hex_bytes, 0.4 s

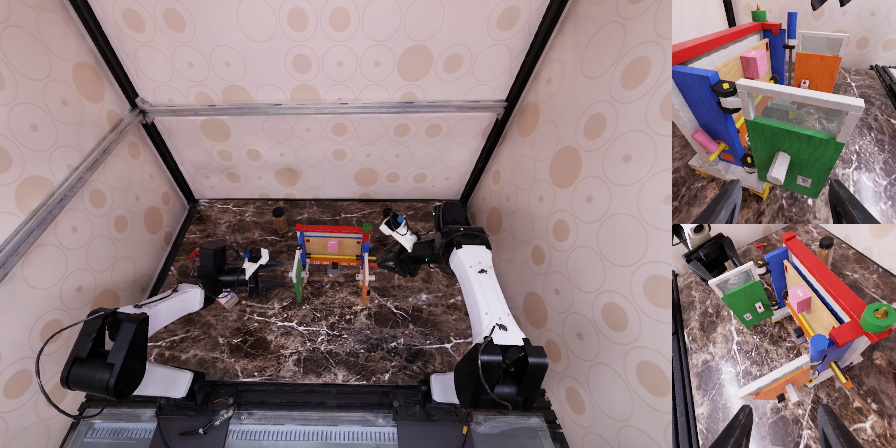R 122 630 413, -73 62 29, 48 17 86, 46. L -173 723 420, 94 26 23, 24 0 -97, 63. Camera 885, -1 77 64, 100 1 0

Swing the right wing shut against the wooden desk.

59A8218F87FC8C573682180080080080080080052A
